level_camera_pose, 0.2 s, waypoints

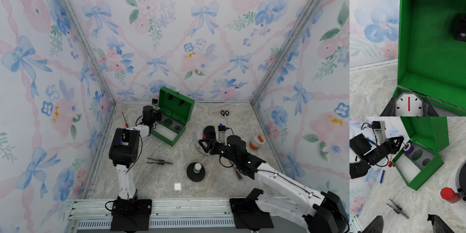R 162 687 367, -66 41 63, 71 62 34, 61. L -110 769 661, 23 35 91, 97 -1 -24, 32. Camera 902, 1 79 61, 100 -1 0
R541672342434541563571562534061 L473692415523535591597499476032

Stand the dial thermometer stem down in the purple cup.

R546684322436561547571524566060 L473700415523536590597500476020
